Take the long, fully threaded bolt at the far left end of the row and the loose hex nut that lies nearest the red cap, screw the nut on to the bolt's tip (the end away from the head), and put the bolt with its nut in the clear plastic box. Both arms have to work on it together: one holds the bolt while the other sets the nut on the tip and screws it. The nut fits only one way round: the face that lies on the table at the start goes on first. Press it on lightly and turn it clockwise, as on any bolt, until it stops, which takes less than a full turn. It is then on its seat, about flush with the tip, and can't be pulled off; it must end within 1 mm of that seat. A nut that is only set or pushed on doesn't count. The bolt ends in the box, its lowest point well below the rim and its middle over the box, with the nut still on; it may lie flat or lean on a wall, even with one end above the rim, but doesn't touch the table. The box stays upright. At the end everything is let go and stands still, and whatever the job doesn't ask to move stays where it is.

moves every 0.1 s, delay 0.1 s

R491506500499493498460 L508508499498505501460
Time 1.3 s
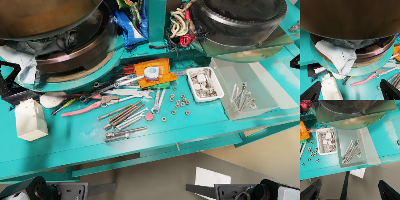C562 R589563308500586550600501499095 L412566307497557582600503501095

R482512499498486496460 L516516498497509502460
R465525498495473492460 L530532496493518503460
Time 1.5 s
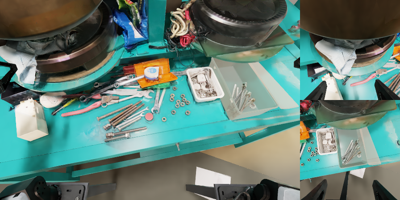C562 R589564308499587550600501501066 L412567307498558582600503501067

R451532496494462489480 L542543494491526505469
R443536495494454487489 L551549493490532506477
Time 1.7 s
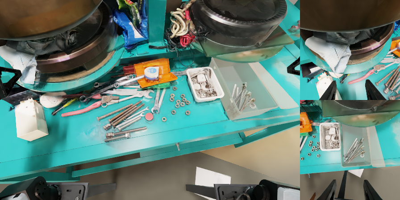C562 R582569307495589546599498515041 L416572307503562579600504492040

R441538496494450485500 L555551492490535507492
R441539497495449485500 L555553493490537507500
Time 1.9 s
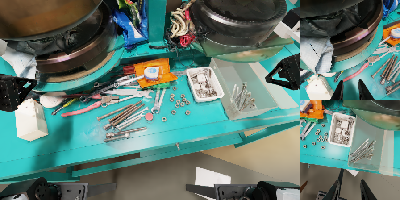C562 R572575306489591539592495539036 L424581305514567573597505476025

R441541498494448484500 L553553495490538507500
R441545499493448484500 L550554499492537506500
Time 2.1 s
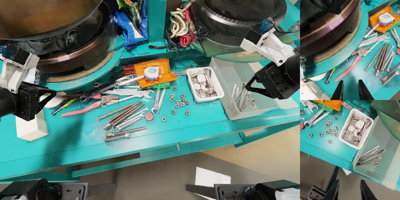C562 R562581305485593533578490562036 L432589303525573564591506458025

R441547499493447484500 L549555502494537504500
R443547498493447484500 L545554505496538503500
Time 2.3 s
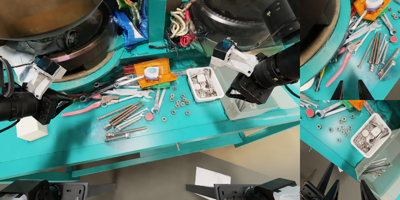C562 R552588305485596525557488581036 L440600303533579551581504442025

R445546497493446485500 L543551508498539501500
R446548496494448486500 L536541510501534500500
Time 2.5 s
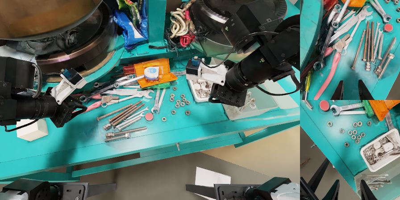C562 R542596305486598516532489594036 L446611303539583539570501428025

R446548496495450488500 L530534508502528498500
R448545498496449489500 L522525505505519497500
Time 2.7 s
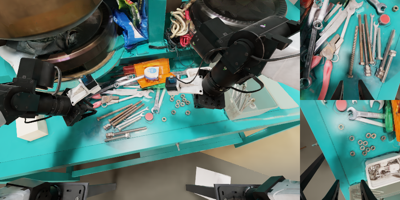C562 R533605304490599509506492599036 L450619304544585529558499418025

R449544499496448490500 L516523504505512497500
R459538500496457492500 L511515501504507497500
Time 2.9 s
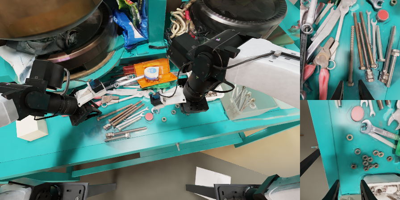C562 R524613303494600504480495598036 L452623305546585527551499414025

R469532499497465494500 L509507501503505497500
R483527498498478496500 L508499502503504497500
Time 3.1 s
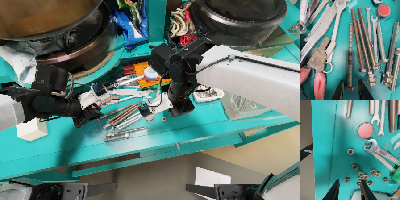C562 R517620304497600501460498591036 L453626305546585526549500413025

R490525498499487497500 L507499500502504497500
R496518497499493498500 L507500498501504497500
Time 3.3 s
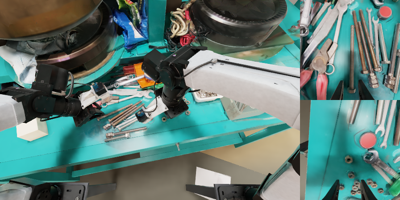C562 R514624304498600501451498587036 L453626306547584528549502413025

R500514494498496497500 L506500497500503497500
R503509492497497496500 L505501496499503497500
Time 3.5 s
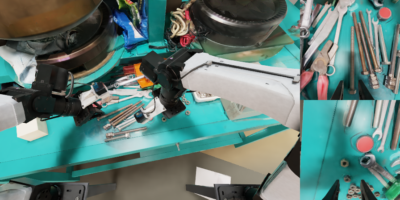C562 R512626305497600502449496586036 L454626306548583528548502412025

R504507491496497496500 L503501497
R504507490496497496500 L502501498
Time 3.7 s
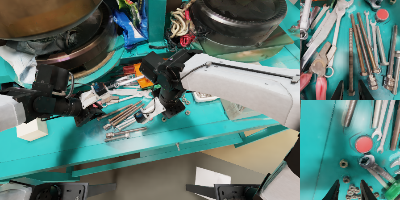C562 R512626305497600503449496586036 L455626306549583527547501412025

R504507490496497496500
R505506490496498496500
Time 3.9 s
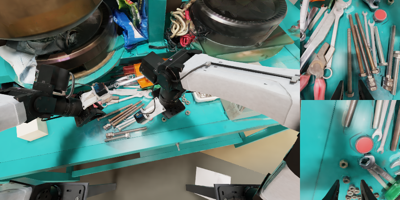C562 R512627305497600503448496585036 L455626306550582527546501411025

R505504492496499497500
R505503494497499497500
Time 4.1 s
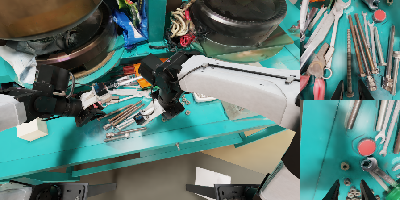C562 R512627304498600501447498585036 L455626306550582526546500411025

R504501496
R502500498
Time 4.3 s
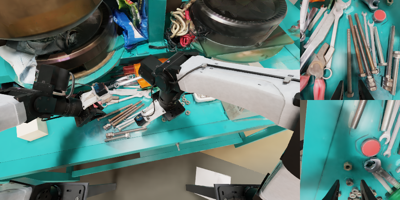C562 R513628303500600500446500584036 L455626306550582526546500411025

hold
hold
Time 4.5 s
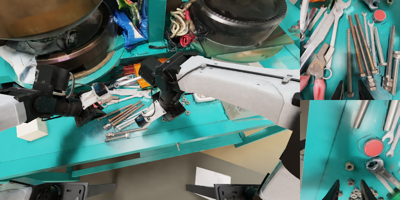C562 R513628303500600499446501584036 L455626306550582526546500411025

hold
hold
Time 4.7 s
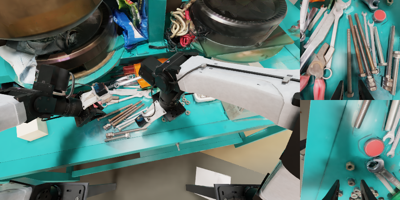C562 R513628303501600499446501584036 L455626306550582526546500411025

R498509499 L500512501
R497519497501498501500 L501522503
R497523497 L501525504
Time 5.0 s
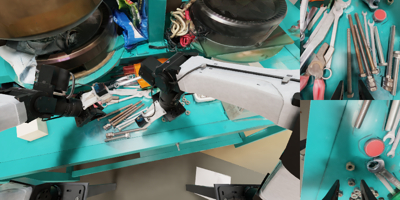C562 R513629302501600499446502584036 L455628306550583526546500411025

R496521500 L501520506
R494515505502500502500 L501512509505499500500
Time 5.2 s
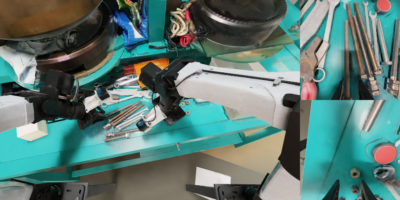C562 R514633300502600497445504583036 L455633304550584523546497411025

R493513507503500503500 L501510509505499500500
R495509506502500502500 L501507507504499500500
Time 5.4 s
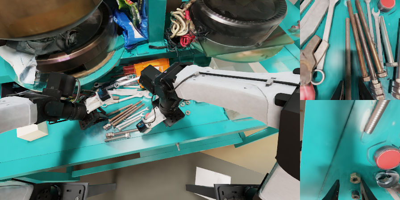C562 R514635301502600498445503583036 L455635305550583524546498411025

R496506504 L501503506503499500500
R497503504 L501500505
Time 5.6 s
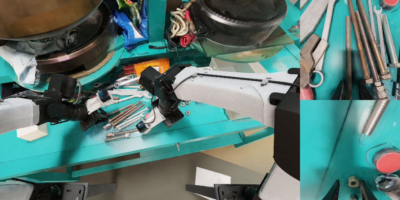C562 R513636301502600498445503583036 L455636306550583525546499411025

R497501504 L500500504
R497501503 L500501503
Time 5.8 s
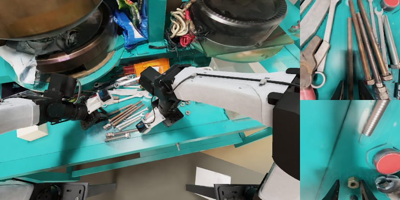C562 R513637301502600498445503583036 L455636306550583526546500411025

R497501503 L500501502
R498501503
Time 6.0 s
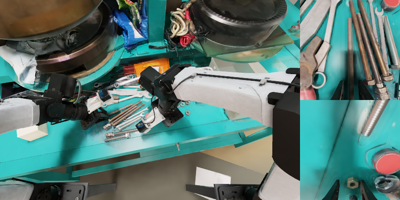C562 R513637301501600498445502583036 L455636306550582526546500411025

R499501502
hold
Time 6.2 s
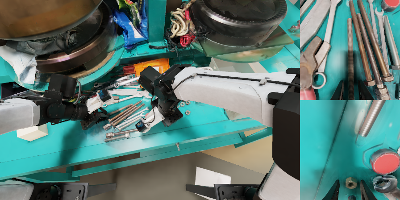C562 R513637302500600499445501583036 L455636306550582526546500411025

hold
hold
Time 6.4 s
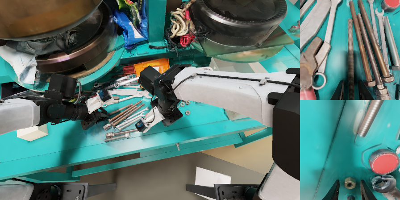C562 R512637302500600499445501583036 L455636307550582527546501411025

hold
hold
